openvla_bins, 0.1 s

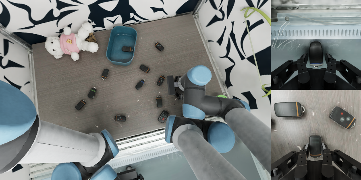R 232 3 735, -1 20 98, -6 -98 20, 30. L -25 441 638, 0 20 98, 97 -23 5, 47. Camera 744, 0 -20 -98

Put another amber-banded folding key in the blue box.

121 120 115 127 128 130 0 130 113 119 129 132 148 140
